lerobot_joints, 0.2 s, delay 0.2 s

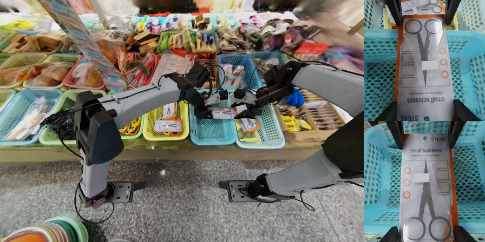R joints -9 104 81 -71 -36 -98, 327 -261 144, 2 59 -81, 100 -4 0, 63. L joints -45 130 112 -41 29 38, 330 -145 137, -3 -67 -74, -100 4 0, 64. Camera 54 -11 575, 46 0 -89, -1 -100 -1
{"right_j1.pos": -8.8, "right_j2.pos": 104.4, "right_j3.pos": 81.0, "right_j4.pos": -71.5, "right_j5.pos": -35.7, "right_j6.pos": -97.9, "right_grip.pos": 69, "left_j1.pos": -45.5, "left_j2.pos": 129.8, "left_j3.pos": 112.2, "left_j4.pos": -40.8, "left_j5.pos": 29.1, "left_j6.pos": 38.3, "left_grip.pos": 69}

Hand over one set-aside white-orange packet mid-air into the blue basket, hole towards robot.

{"right_j1.pos": -8.8, "right_j2.pos": 104.4, "right_j3.pos": 81.0, "right_j4.pos": -71.5, "right_j5.pos": -35.7, "right_j6.pos": -97.9, "right_grip.pos": 83, "left_j1.pos": -45.5, "left_j2.pos": 129.8, "left_j3.pos": 112.2, "left_j4.pos": -40.8, "left_j5.pos": 29.1, "left_j6.pos": 38.3, "left_grip.pos": 62}
